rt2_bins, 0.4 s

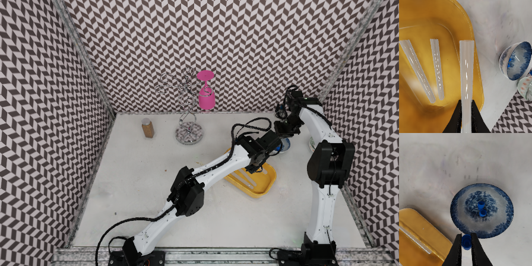R 478 -284 113, 14 15 -98, 13 -98 -14, 14. L 347 -156 110, 38 -24 -89, 55 -72 43, 13. Camera -111 68 878, 63 1 -78, 0 -100 -1

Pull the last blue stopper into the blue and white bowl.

0 133 123 124 124 127 129 255 132 124 125 126 126 134 255
